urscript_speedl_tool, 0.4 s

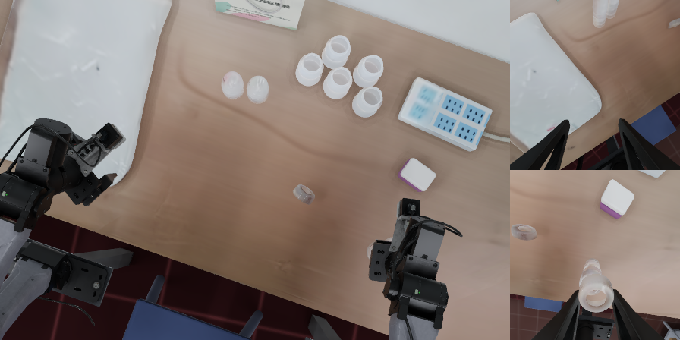R 253 1274 -41, 6 97 23, 99 -3 -13, 44. L -281 1246 122, 36 89 28, 62 -1 -78, 69. Camera 1412, 0 100 9, 100 0 0

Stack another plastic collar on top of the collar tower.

speedl(in_tool([0.000, 0.000, 0.000, -0.01, 0.00, 0.00]), a=5) # right
rq_move(164) # right
speedl(in_tool([0.000, 0.000, 0.000, 0.00, 0.00, 0.00]), a=5) # left
rq_move(61) # left
